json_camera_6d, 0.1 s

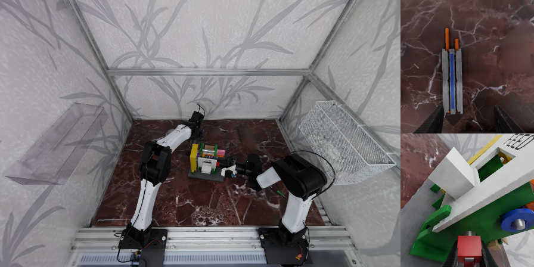R 101 163 787, -92 -17 35, 10 -98 -19, 24. L -25 19 921, 10 18 98, 99 2 -10, 59. Camera 800, 0 -64 -77
{"right": {"position": [0.101, 0.163, 0.787], "rotation": [-0.371, 0.144, -0.918, 0.103, -0.975, -0.195], "gripper": 0.024}, "left": {"position": [-0.025, 0.019, 0.921], "rotation": [0.040, -0.983, 0.181, 0.994, 0.022, -0.104], "gripper": 0.059}}

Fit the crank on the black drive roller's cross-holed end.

{"right": {"position": [0.101, 0.163, 0.787], "rotation": [-0.370, 0.143, -0.918, 0.104, -0.975, -0.194], "gripper": 0.016}, "left": {"position": [-0.025, 0.019, 0.921], "rotation": [0.039, -0.983, 0.180, 0.994, 0.021, -0.104], "gripper": 0.060}}
